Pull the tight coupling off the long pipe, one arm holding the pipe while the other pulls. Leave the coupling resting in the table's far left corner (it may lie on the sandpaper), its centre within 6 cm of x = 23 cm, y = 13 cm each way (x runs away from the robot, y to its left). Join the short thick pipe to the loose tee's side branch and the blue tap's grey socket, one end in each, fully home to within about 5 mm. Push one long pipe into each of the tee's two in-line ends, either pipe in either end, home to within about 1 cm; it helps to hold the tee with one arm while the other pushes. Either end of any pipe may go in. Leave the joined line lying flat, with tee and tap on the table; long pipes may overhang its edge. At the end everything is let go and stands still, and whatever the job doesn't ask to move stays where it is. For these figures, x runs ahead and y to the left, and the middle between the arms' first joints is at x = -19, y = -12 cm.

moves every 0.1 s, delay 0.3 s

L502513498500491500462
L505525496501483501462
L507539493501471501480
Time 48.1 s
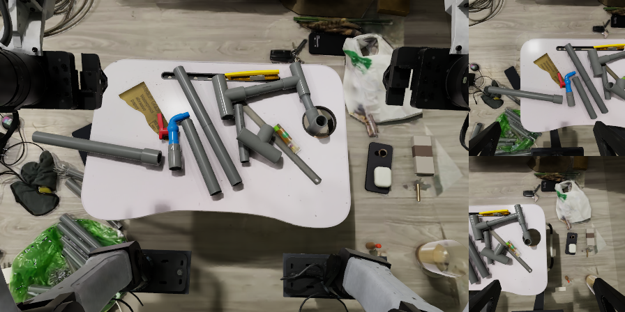C574 R567606308501587548600501495095 L445608309503589545600498496094

L505540494505462502500
L501540497507455503500
L498541499508451503500
L497541500509449504500
L496542499509447504500
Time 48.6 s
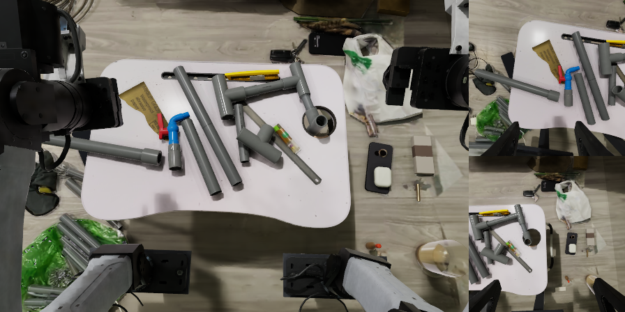C574 R567606308501587548600501495095 L451624305493591540599500516057

L497544498509447504500
L497546497509447504500
L498547495509448505500
L499546493509449505500
L499540494508455505500
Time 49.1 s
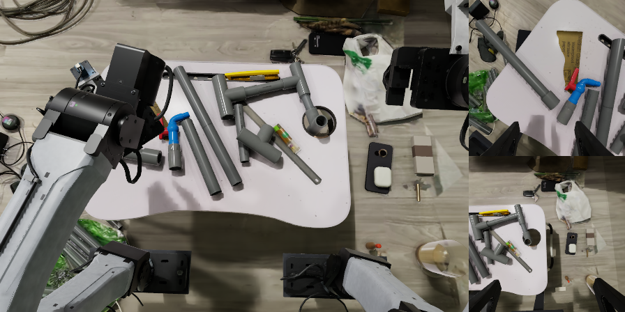C574 R567606308501587548600501495095 L455645302469590530577505564057

L498533492507460505500
L497522494507470504500
L496514493505477504500
L494506493503485505500
L493502493501491505500
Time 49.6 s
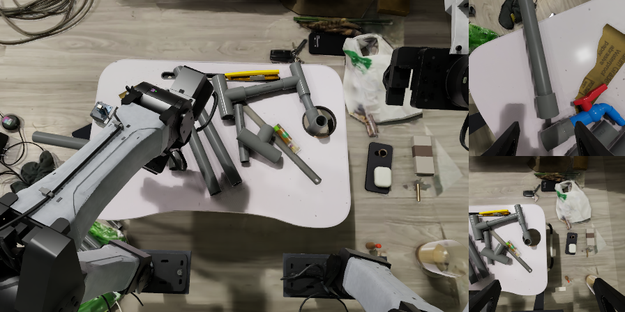C574 R567606308501587548600501495095 L457664301454588513535504594057

L493499494500496505500
L493498494499498505500
L492498493498499505500
L492497492497499506500
L492497492497499506500
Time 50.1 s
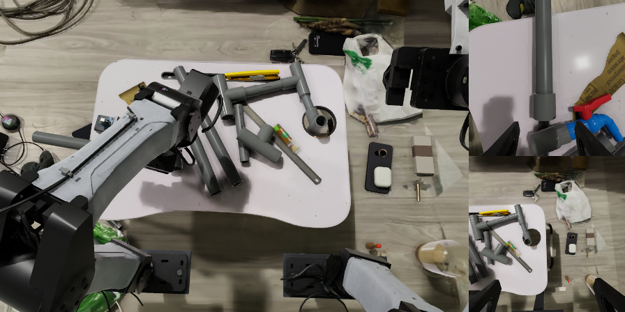C574 R567606308501587548600501495095 L458667301453588511519498598057

L492497492497500506500
L492497492496500506500
L491497492496500506500
L491497492496500506500
L491497492496500506500
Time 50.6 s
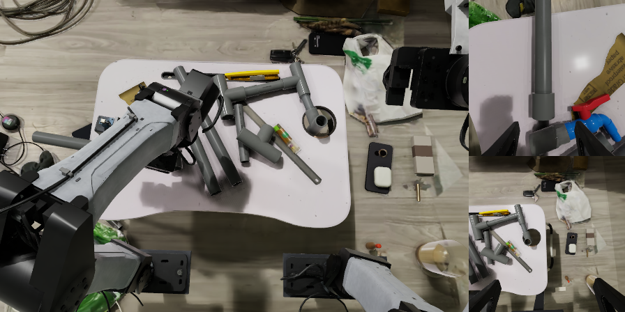C574 R567606308501587548600501495095 L458667301453588511519497598057

L491497492496500506500
L491497492496500506500
L492497492496500505500
L494498493497500504500
L496498495498500503500
L498499496
L498499497
L499500497
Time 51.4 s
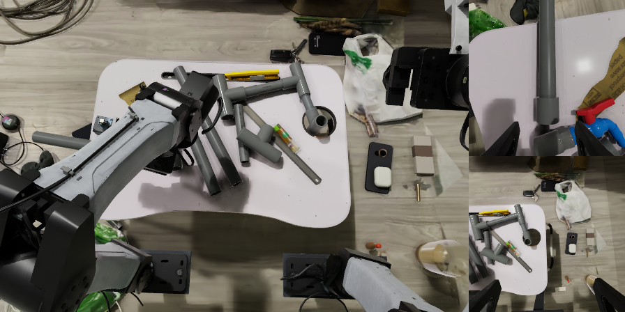C574 R567606308501587548600501495095 L457667300450586510519500598057

L498500497
L499500497
L499500497
L499500497
L499500497
L499500497
L499500497
L499500498
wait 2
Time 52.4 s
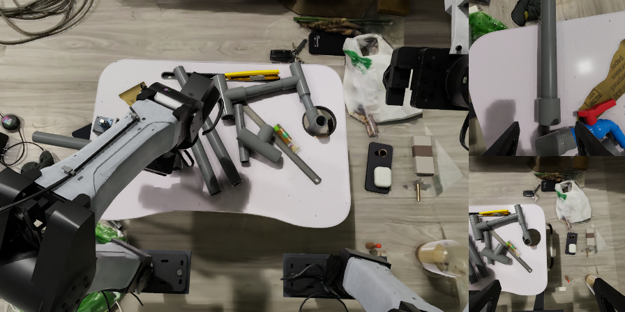C574 R567606308501587548600501495095 L456667300449585509519500598057

hold
L498510501
L497521502
L495532504
L496537508
L497532512504500497500
L498526514505500497500
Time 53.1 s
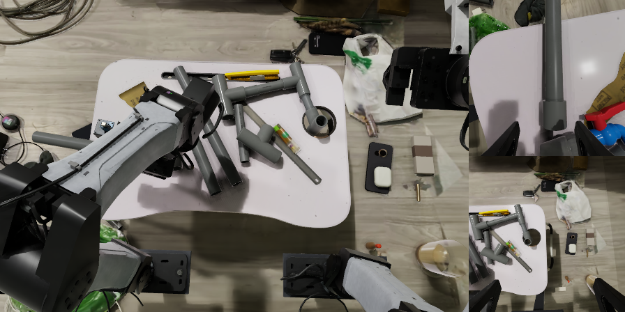C574 R567606308501587548600501495095 L455670298447585507519504598057

L500518514505501497500
L500514512505501497500
L500508510504501498500
L500504509503501498500
L501502508502501498500
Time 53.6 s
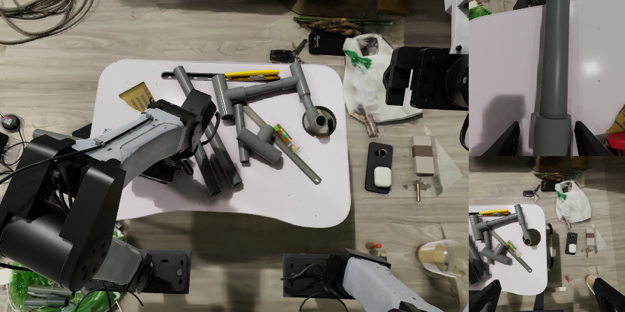C574 R567606308501587548600501495095 L454681298447585506518504598057

L500501507
L500501506
L500501506
L500501506
L500501506
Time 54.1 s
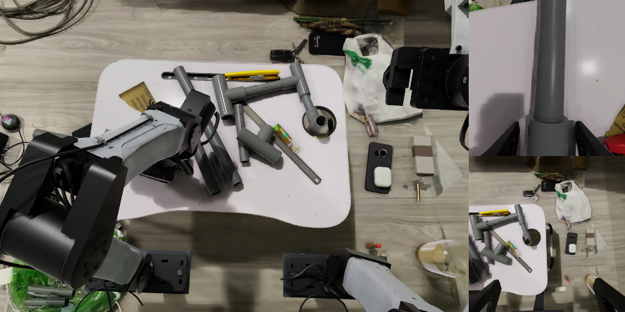C574 R567606308501587548600501495095 L454682299448585507518503598057

L500501506
L501501506
L501501506
L501501505
L501501504
L501501504
L501501504
L501501504
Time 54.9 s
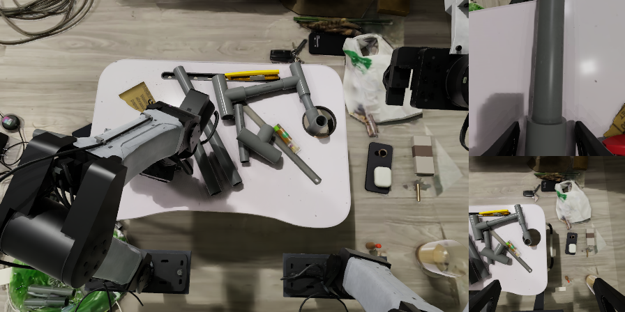C574 R567606308501587548600501495095 L453682300448585508519502598057

L500501504
L500501504
L501500503
L501500503
L501500502
L501500502
L501500502
L501500502
L501500502
L501500502
L501500502
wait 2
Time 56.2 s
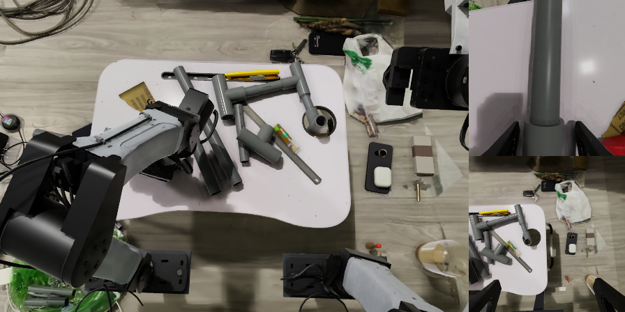C574 R567606308501587548600501495095 L453683300448585508519502598057

hold
L501500501501500500460
L501500501501500500460
L501500500501500500462
L501500500500500500466
L501500500500500500466
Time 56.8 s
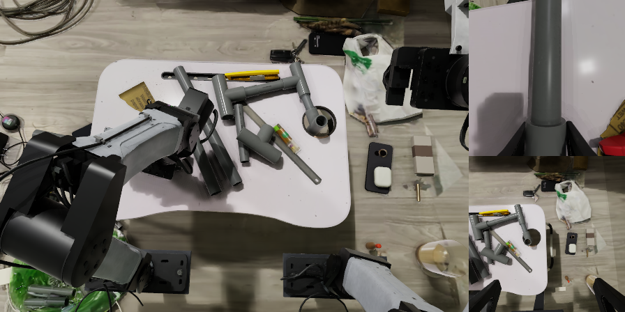C574 R567606308501587548600501495095 L453683300449585509519501598036

L501500500500500500466
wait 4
R493503500501493501463 L501481502501505500490
R485506500501487502463 L501461505501510500490
R475509500503478503480 L503451506501523500490
R468508499505472504500 L505449507502534500490
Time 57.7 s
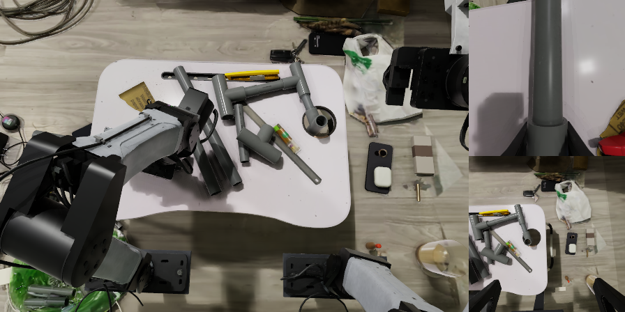C574 R567606308501587548600501495087 L453683300449585509519502598034

R463507499506467504500 L505462502500543502490
R459506500507465504500 L506476497498548504490
R458507501507464505500 L507487497498550505490
R459508500507464505500 L512490502500551503490
R459507499507464506500 L516490507502552501490
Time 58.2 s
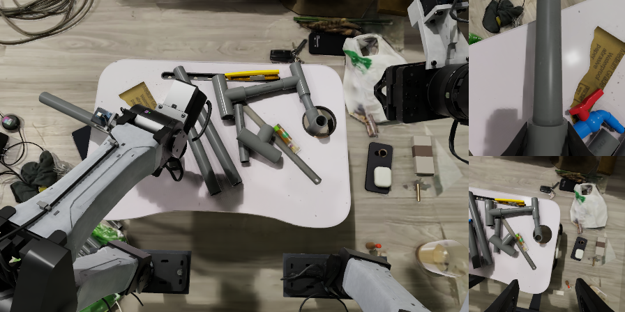C574 R559612307486587547598505519059 L455667303457586528548496588034

R459507499507464506500 L518490509504552500490
R458508498507463506500 L518490510505552500490
R458510499506464506500 L520490510506553499490
R459512498505464507500 L522490510506554499490
R460511497505464507500 L524489510507555498490
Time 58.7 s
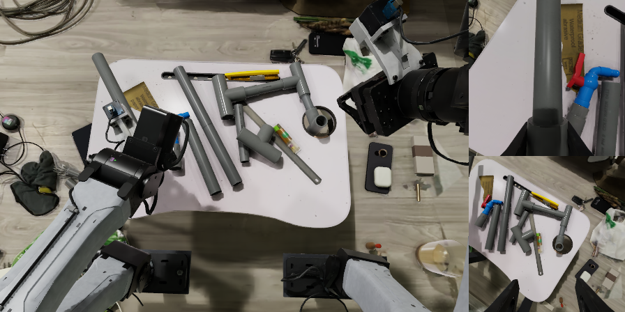C574 R546616307464584541582507557059 L457665299477587544589500546034

R460511496505464507500 L526488510508556497490
R459511495505464507500 L527487510509556497490
R460511493504465508500 L527485509511557496490
R461511493503465508500 L528484509511558495490
R461511492503465508500 L527480509512558495490
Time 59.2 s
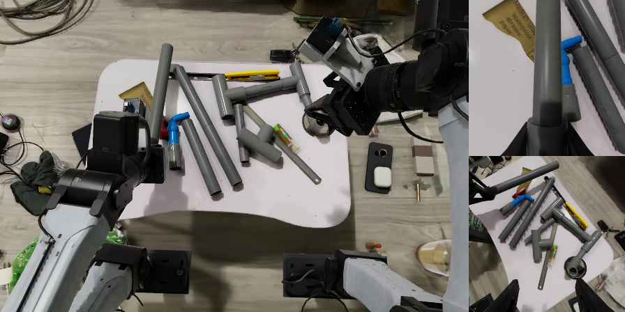C574 R532621308446580526551507586059 L460665298507589546600497491034

R461509491503465508500 L528477510513558494490
R460509491504466509500 L527477507513557493490
R458510491504466509500 L526479504512556493490
R457520490502472508500 L523480502512549493490
R457528491501478507500 L520481501511543492490
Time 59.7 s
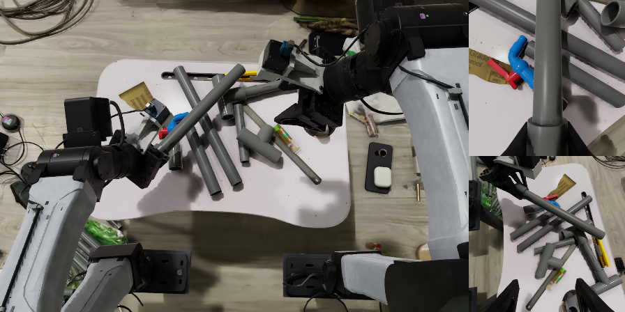C574 R519628308436577504511504599059 L465665297536588531576492435034

R464530492500487506500 L517483500510533492490
R470530494499493505500 L514485500508525492490
R478522498499497504500 L512486501507516493490
R483515500498499504500 L511486502506509493490
R488508499497500504500 L510487504506505493490
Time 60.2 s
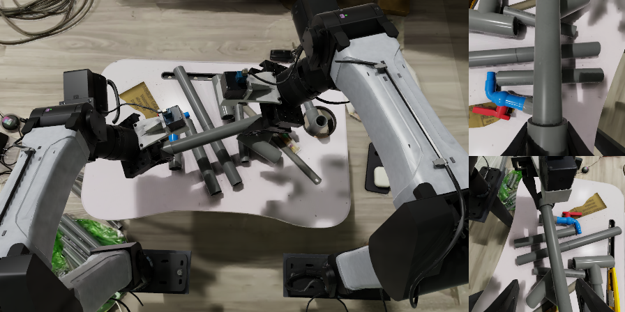C574 R504639306434574486480500598059 L469663298550586512533494406034

R492505497496501503500 L510487505505503492490
R494502494495500503500 L510487505505502492490
R495501492494500503500 L510487505504502492490
R495500491494500503500 L509488505504501493490
R496500491493500502500 L509488506504501493490
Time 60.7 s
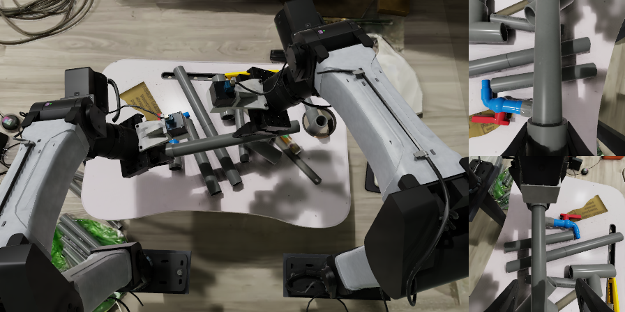C574 R500644307434574488479496598059 L469662297551585509524495403034

R496500491493500502500 L509488506504501493490
R496500491493499502500 L509488506504501493490
R496500491493499502500 L509488506504501493490
R496500491494499502500 L509488506504501493490
R496499490494499503500 L509488506504501493490
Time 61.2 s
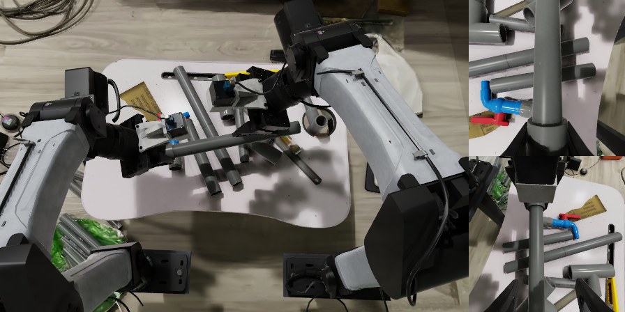C574 R500645308433574489479496598059 L469662297552585508523495403034

R496499490494499503500 L508489506504501493490
R496499490494499503500 L507491504503501495490
R496499490494499502500 L504494502502500496490
R496499490494499502500 L503496501
R497499491494499502500 L502497501
R497500491494500502500 L502497501
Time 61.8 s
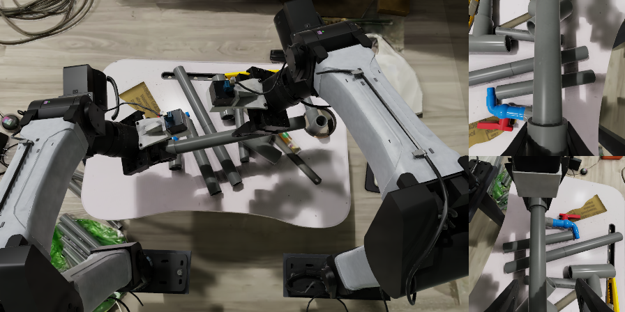C574 R500645308433573488479496598059 L471660298555583510522497403034

R497500492495500501500 L501498500
R497500492495500501500 L501498501
R498500493495500501500 L501498501
R498500493495500501500 L501498501
R498500493495500501500 L501498501
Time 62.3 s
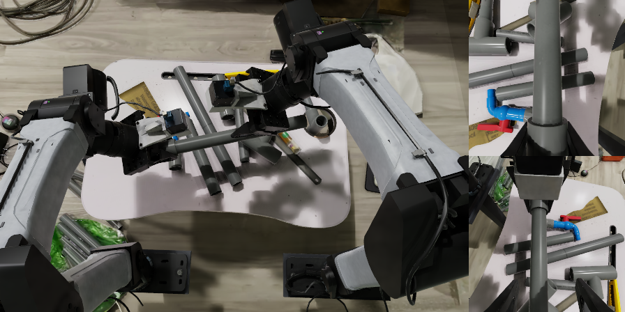C574 R499644307433573488479497598059 L471660298556582510522497403034

R498500493495500501500 L501498500
R498500493495500501500 L501498501
R498500493495500501500
R498500493496499501500
R498501495496499501500
R499501497
R500501498
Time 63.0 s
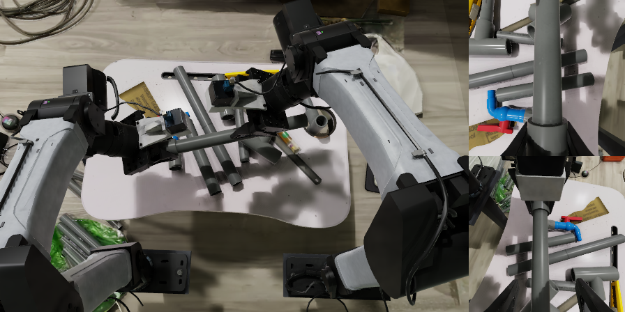C574 R499644307432572487479498598059 L471660298557582510522497403034

hold
hold
hold
hold
R498509499501499499500
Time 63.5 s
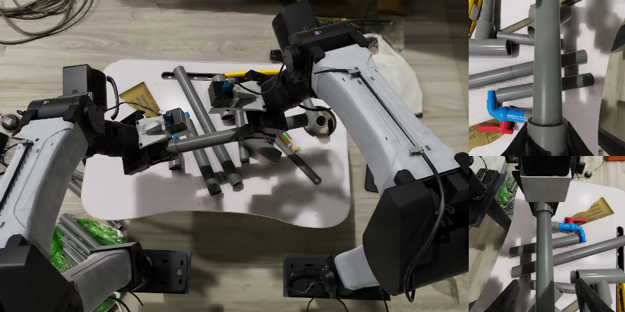C574 R499645305432571484479501598059 L471659298557581510522497403034

R496518498
R493529497501498499500
R491534498
R491531502503499499500
R492525505504500499500
R494517508504501499500
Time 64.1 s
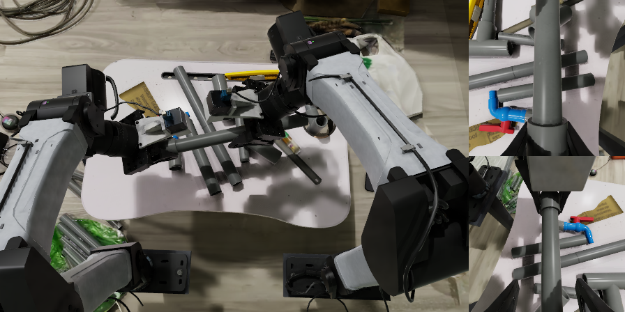C574 R498650303432571481477503597059 L471659298557581511522497403034

R496513508504501499500
R499509506503501499500
R500507504
R500505503
R501505503
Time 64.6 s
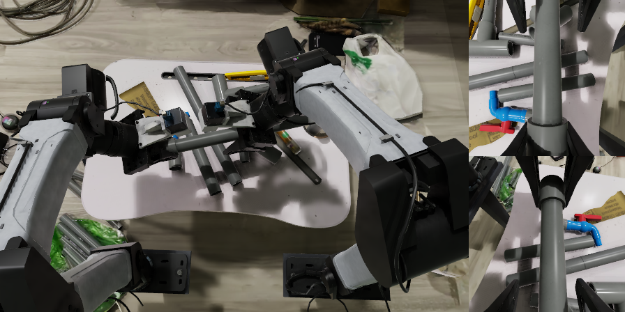C574 R495657303432571481476503597059 L471659298557581511522498403034

R501505502
R501505502
R501505502
R501505502
R501505502
R501505502
R501504501
R501503501
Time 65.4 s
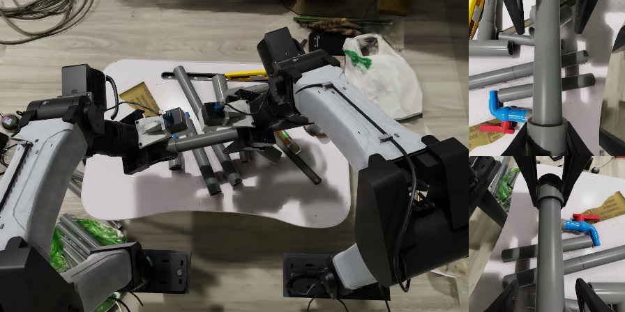C574 R495658303432571482476501597059 L471659298557581511522498403034

R501502501
R501501501
hold
hold
R501501500500500499460
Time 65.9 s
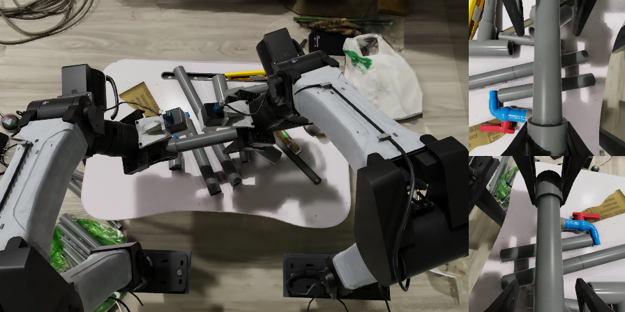C574 R495658304433572483476501597059 L471659298557581511522498403034

R501501500500500499460
R500500500500500500460
R500500500500500500474
R500500500500500500474
R500500500500500500474
hold
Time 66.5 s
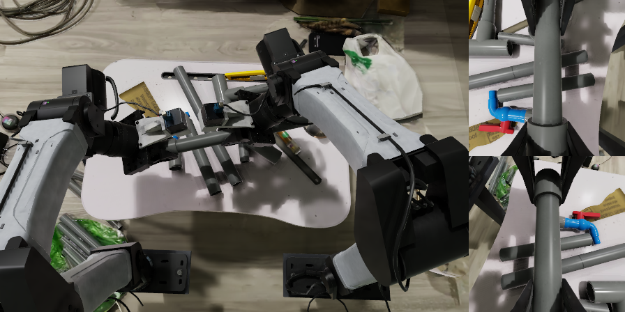C574 R495659304433572483476501597027 L471659298557581511522497403034

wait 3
R510505504501502495490 L491505497498499506490
R519511507501505490490 L481510495496498511490
R528515510502506486490 L473514492495497515490
R535518511502507483490 L465518490493496520490
R542520512502508480490 L460519488492496522490
R544519512502508480490 L462517487492497521490
R536514509502505485490 L470512487493499515490
R527507505501502491490 L474509489495501512490
R522502504501500495490 L476506491496502509490
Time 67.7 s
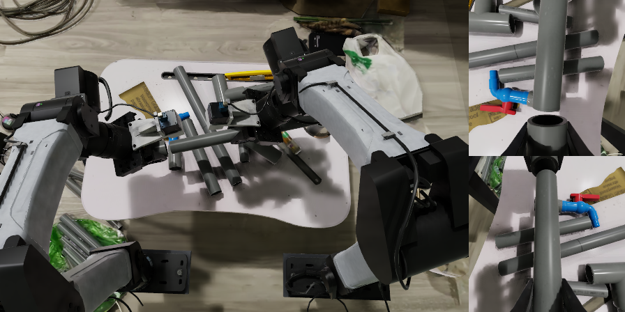C574 R502662306441580487482502598027 L464662298547588511527498404034

R520500503 L478504492497503507490
R514496503501498501490 L483502494498504504490
R509493502501496504490 L487500496499505501490
R502488500500494509490 L494496497501506495490
R496483499500493514490 L500491499502506490490
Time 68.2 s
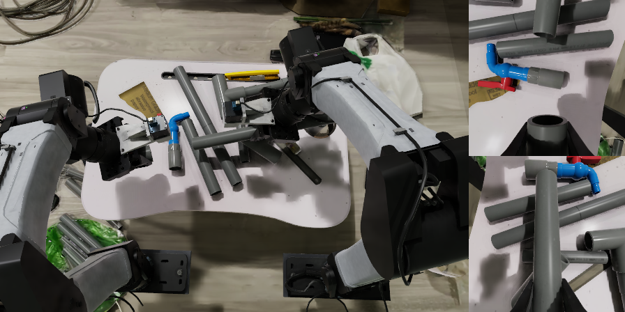C574 R511665308449585490486503599027 L457664296539591511529499404034

R492477498499493518490 L505487498503506485490
R490473496498493521490 L509484497503507482490
R491477496498494517490 L509488496501506486490
R493482497499496512490 L508492497499505491490
R495486498500498508490 L506495497498504495490
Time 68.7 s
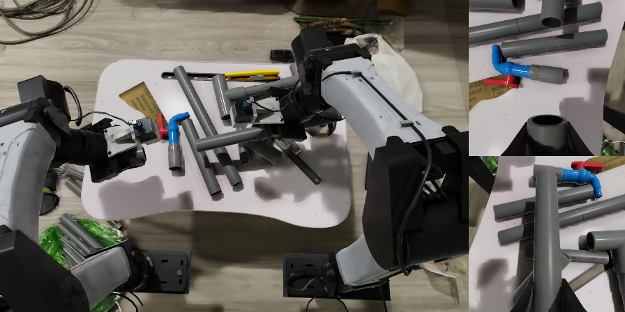C574 R512664308443581486480503598027 L454662296548587513527500404034

R497487500501499506490 L503496498498503497490
R498488501501499505490 L501498498498502498490
R498489501501500505490 L500499498497502499490
R498489502500500505490 L500499498497501500490
R498489502500500505490 L500499498497501500490
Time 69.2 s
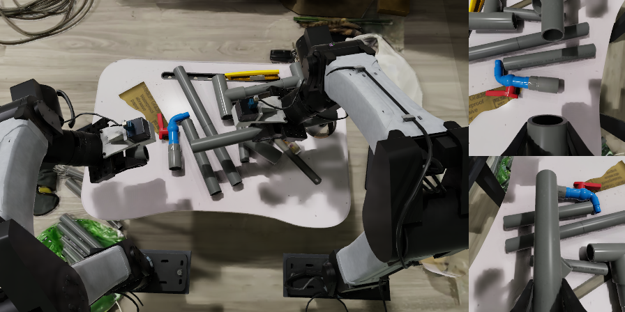C574 R510661306436575483477503597027 L456660295557581514523500403034

R498489502501500504490 L500499498497501500490
R499489502501500504490 L500499498497501500490
R499489503501500504490 L500499498497501500490
R499489503501500504490 L500499498497501500490
R499490502501500504490 L500500498497501500490
R499489502501500504490 L500501498
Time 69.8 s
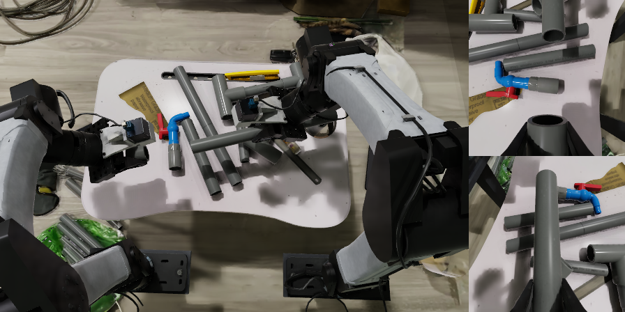C574 R510661306436575482476503597027 L456660295557581514523500403034

R499489503501500504490 L500501498
R499489503501500504490 L500501498
R499490502501500504490
R499489503501500504490
R499489503501500504490
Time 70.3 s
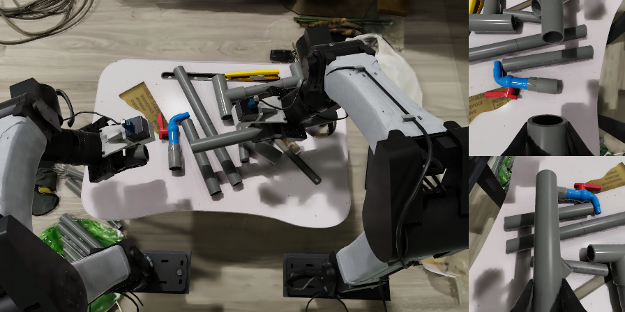C574 R510661306436575482476503597027 L457659295558581512523498403034

R499489503501500504490
R499490503501500504490
R499489502501500504490
R499491502501500504490
R499492501500500503490 L498501500
R499492502500500503490
R499493502501500503490
R499493502501500503490
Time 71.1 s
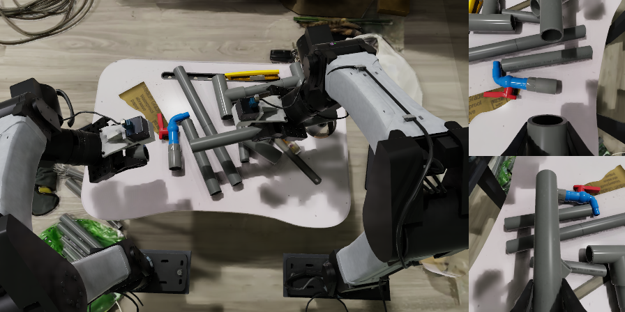C574 R510660306435574482476502597027 L457659295558581512523498403034

R500494501
R500494501
R509493501501504503490 L494502516500499501490
R519493501501508502490 L488504532500497501490
R531493500501513502490 L481506553500495502490
R537491499502516502490 L477508565501494503490
R540488500503517501490 L475508573501492504490
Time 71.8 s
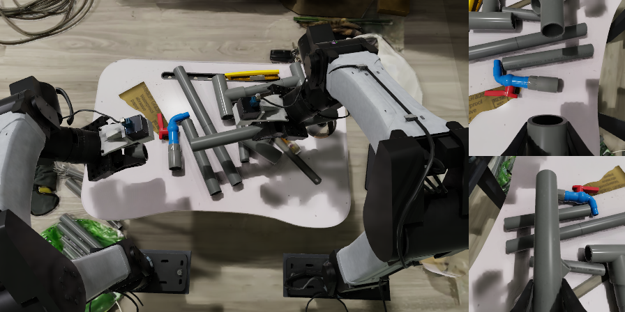C574 R511660307435574483478502597027 L455659297557581511523497403034

R540489500504518501490 L474509574501491504490
R539490500503517501490 L475511571501491503490
R539492498503517500490 L476514567500492503490
R540492499502517500490 L482523551500493502490
R540493497502517500490 L489531538500494502490
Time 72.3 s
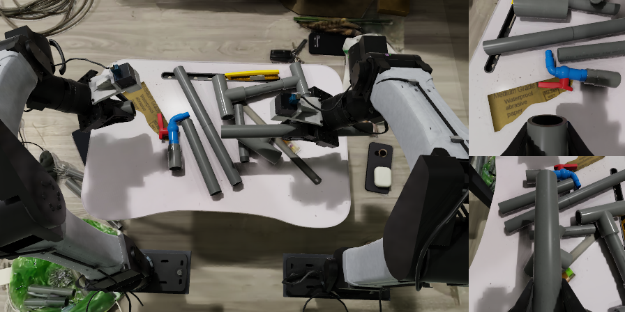C574 R527659307433574498500502600027 L446663323554583513528497404034

R540493497502517499490 L496536520499496501490
R540494495502517499490 L498536516501497501490
R534493495502514499490 L498531514502498501490
R529494495501512499490 L498527511502498501490
R520495495501508499490 L500523506
